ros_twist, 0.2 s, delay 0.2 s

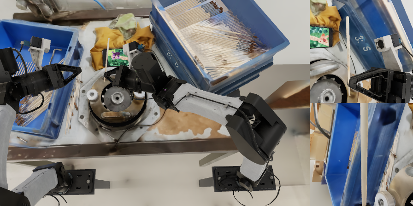R 322 142 173, 36 86 -37, 16 -45 -88, 4. L 302 224 241, 49 -76 -44, -24 -60 77, 28. Camera -28 0 877, 34 -1 -94, -2 -100 0

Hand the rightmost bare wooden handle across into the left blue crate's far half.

right_twist: {linear: {x: 0.000, y: 0.003, z: -0.001}, angular: {x: -0.02, y: -0.01, z: -0.01}}
right_gripper: {position: 0.000}
left_twist: {linear: {x: 0.000, y: 0.000, z: 0.000}, angular: {x: 0.00, y: 0.00, z: 0.00}}
left_gripper: {position: 0.028}
